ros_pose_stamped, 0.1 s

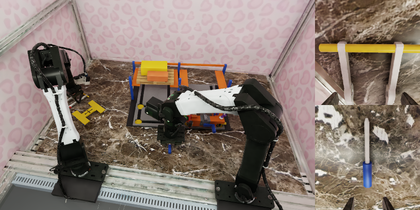R 136 -25 58, 1 0 -100, 8 -100 0, 33. L 361 506 19, -5 3 -100, -46 -89 0, 74. Camera -278 -32 746, 67 10 -74, 15 -99 0
right_pose: {position: {x: 0.1365, y: -0.0255, z: 0.0583}, orientation: {x: -0.999, y: -0.040, z: -0.003, w: 0.002}}
right_gripper: {position: 0.0333}
left_pose: {position: {x: 0.3612, y: 0.5061, z: 0.0192}, orientation: {x: -0.971, y: 0.237, z: 0.027, w: 0.008}}
left_gripper: {position: 0.0740}

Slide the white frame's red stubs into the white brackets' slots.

right_pose: {position: {x: 0.1365, y: -0.0254, z: 0.0585}, orientation: {x: -0.999, y: -0.040, z: -0.003, w: 0.002}}
right_gripper: {position: 0.0346}
left_pose: {position: {x: 0.3591, y: 0.5048, z: 0.0159}, orientation: {x: -0.971, y: 0.237, z: 0.028, w: 0.006}}
left_gripper: {position: 0.0744}
